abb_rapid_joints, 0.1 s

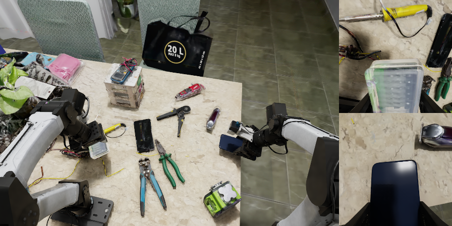R joints 4 102 61 -39 -31 -74, 330 -197 54, 11 52 -85, 99 -17 2, 70. L joints 11 62 47 -67 11 -25, 189 314 117, 18 -15 -97, 55 -80 23, 63. Camera -104 -17 778, 59 13 -80, 21 -98 0
T_ROB_R: MoveAbsJ [4.2,101.9,61.0,-39.3,-30.9,-74.2], vmax, fine, tool0;
T_ROB_R: g_MoveTo 69.7;
T_ROB_L: MoveAbsJ [10.6,62.1,47.3,-66.5,10.5,-25.2], vmax, fine, tool0;
T_ROB_L: g_MoveTo 63.4;

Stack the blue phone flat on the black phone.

T_ROB_R: MoveAbsJ [14.2,97.3,60.0,-35.3,-26.5,-55.0], vmax, fine, tool0;
T_ROB_R: g_MoveTo 28.8;
T_ROB_L: g_MoveTo 23.0;
